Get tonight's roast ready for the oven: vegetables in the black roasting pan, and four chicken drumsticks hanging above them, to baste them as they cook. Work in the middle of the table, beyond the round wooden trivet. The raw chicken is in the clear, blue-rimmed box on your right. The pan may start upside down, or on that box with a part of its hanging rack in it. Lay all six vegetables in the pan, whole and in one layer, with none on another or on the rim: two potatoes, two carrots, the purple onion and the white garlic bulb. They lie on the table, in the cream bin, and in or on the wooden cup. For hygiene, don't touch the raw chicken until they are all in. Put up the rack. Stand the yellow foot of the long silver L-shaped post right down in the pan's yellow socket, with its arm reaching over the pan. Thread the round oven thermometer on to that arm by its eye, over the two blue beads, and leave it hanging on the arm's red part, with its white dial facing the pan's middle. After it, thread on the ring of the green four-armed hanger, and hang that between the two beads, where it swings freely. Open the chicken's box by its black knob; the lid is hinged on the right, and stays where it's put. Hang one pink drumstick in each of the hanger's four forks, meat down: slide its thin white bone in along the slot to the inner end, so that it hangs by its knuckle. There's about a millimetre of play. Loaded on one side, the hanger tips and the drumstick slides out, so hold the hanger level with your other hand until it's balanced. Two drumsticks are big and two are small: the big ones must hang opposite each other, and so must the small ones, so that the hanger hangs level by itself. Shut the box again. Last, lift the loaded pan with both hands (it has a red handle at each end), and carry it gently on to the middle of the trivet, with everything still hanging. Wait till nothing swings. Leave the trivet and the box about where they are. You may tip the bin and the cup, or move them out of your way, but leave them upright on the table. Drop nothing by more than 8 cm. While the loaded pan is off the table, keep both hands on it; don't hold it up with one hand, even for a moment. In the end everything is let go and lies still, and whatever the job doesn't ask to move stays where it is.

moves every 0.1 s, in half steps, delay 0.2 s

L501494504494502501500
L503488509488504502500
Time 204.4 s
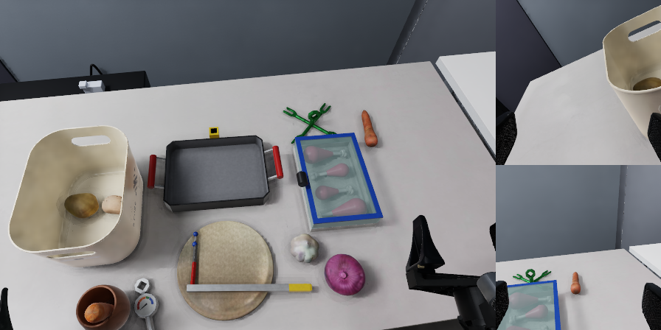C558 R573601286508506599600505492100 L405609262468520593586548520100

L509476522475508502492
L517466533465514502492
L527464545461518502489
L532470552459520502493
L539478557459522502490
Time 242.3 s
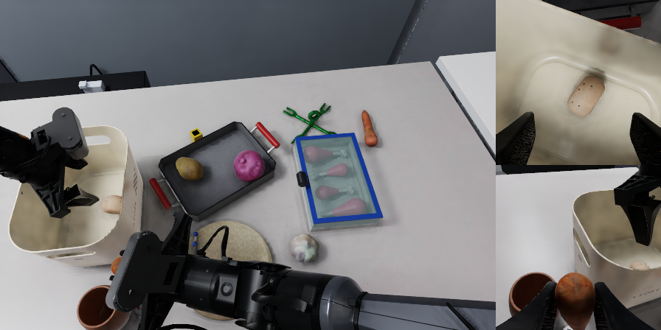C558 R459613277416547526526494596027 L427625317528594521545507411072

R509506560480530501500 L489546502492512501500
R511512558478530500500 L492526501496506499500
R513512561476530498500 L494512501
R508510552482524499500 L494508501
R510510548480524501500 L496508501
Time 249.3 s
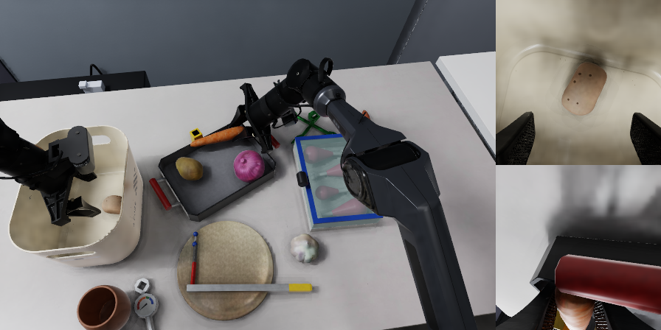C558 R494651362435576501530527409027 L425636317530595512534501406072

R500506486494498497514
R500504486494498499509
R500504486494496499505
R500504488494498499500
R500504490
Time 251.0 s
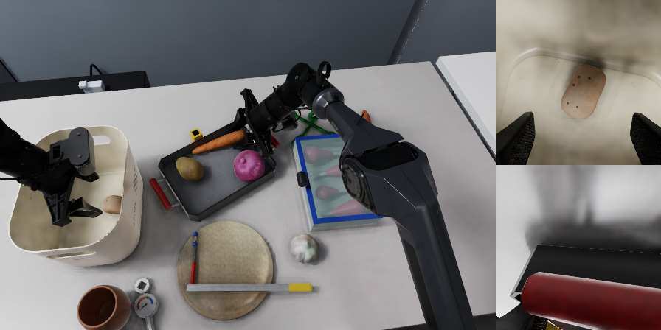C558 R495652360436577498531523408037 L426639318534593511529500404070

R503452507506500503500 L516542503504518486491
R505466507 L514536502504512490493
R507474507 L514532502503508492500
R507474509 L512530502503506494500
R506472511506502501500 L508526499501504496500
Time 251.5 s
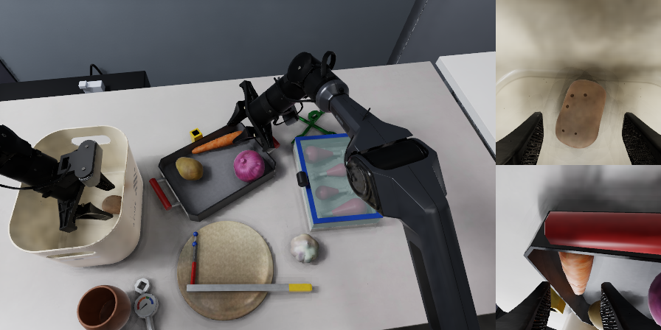C558 R494646359435576498532525408037 L430646319545589507517500401059

R506472513508502501500 L506518499
R506476513506502501500 L506518499
R506482513 L506518499
R506486511 L510520500
R504484511 L511520498
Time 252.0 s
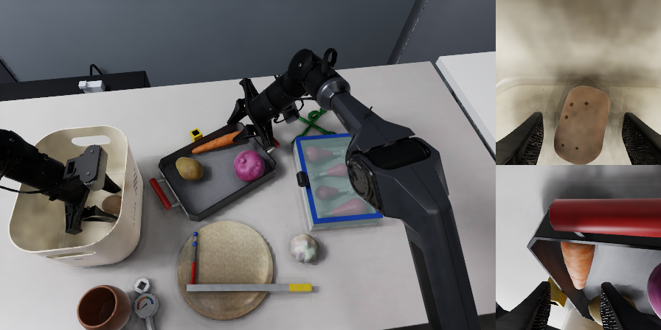C558 R495644359436576498532525409037 L431650319547588507515500401059

R504488511 L511516498
R503488509 L509510497
R501492504 L507508497500500500494
R500496500 L505506497500500500494
L505506497500500500488
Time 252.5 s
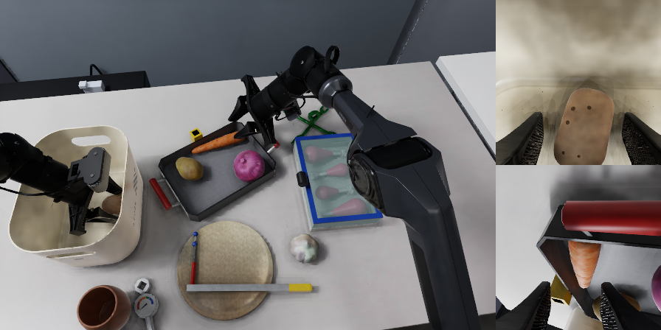C558 R495642361435576500531526409037 L432652319547588507515500401058

L505508497500500500488
L505506497500502500488
L504504499500502500488
L502502498500500500488
L500500498500500500488
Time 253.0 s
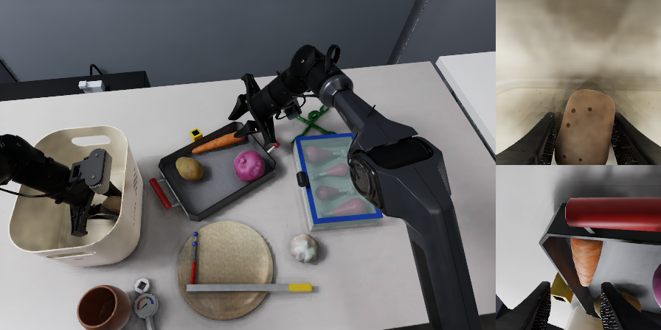C558 R495642361435576500531527409037 L432652319547588507514500401036

L500500498500500500488
L500502498500500500494
L500500498500500500494
L500500498500500500494
L500500500500500500504
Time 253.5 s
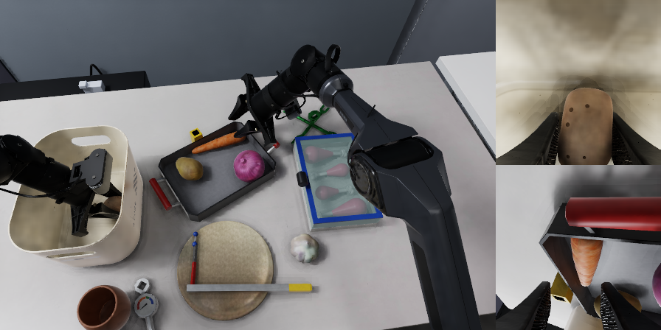C558 R495642361435576500531527409037 L432652319548588507515500401035

L498500500
L498500500
R511494498504496499500 L500480498
R521490497509494495500 L500460498
R537480494514488488500 L501434508504498501500
R552476494519484485500 L499412516510496500500
R558474495521484483500 L498400524514496500500
R558476493521482483500 L499398530518494501500
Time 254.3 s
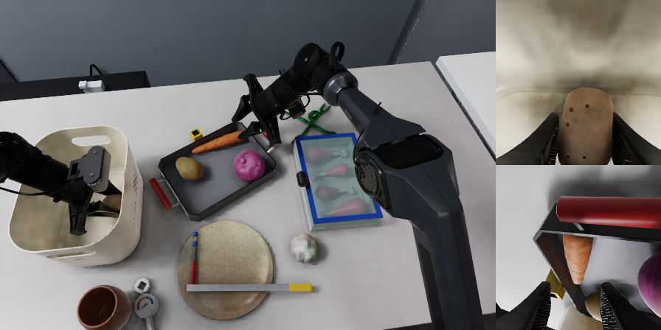C558 R499639359439579500537529412037 L433647319548588509516502401035

R558476491521482481500 L501398535520494501500
R556478489519480481500 L500398536522492502500
R544484493516486486500 L500418528518494501500
R546484491514484486500 L502418527518494499500
R551482486515482484500 L503414529518494499500
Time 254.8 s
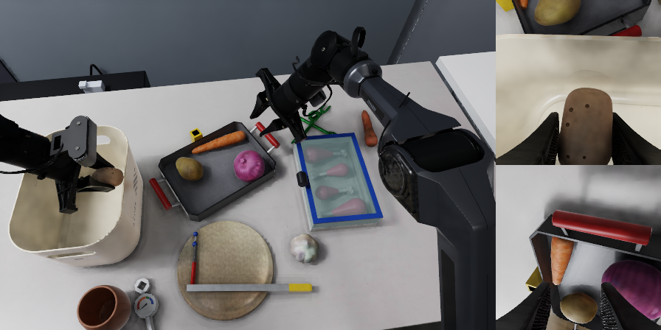C558 R510634356448585503551534421037 L433630326546586523521514403035

R559478483517480481500 L506402535520492499500
R569476477520478479500 L533408536518496499500
R573476475520474477500 L556422531514500498500
R562482482518478479500 L557444521508502499500
R558488489515478480500 L565464514504506501500
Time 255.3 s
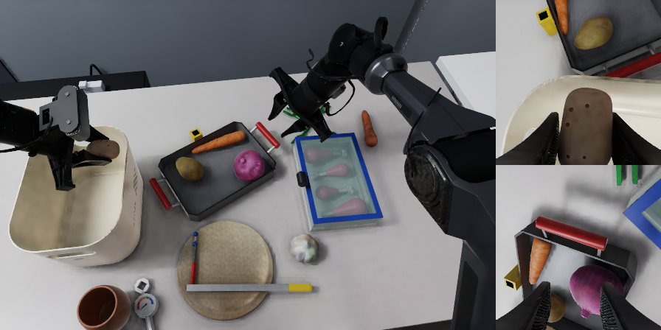C558 R520629352456590505563535430037 L436618332545583533524524406035

R558494493513480480500 L571480509502506502500
R561498496513478480500 L580492509500508502500
R547500497510484485500 L560496508
R550504506513482484505 L557504509498506502500
R555506511513480484505 L561508512498506500500
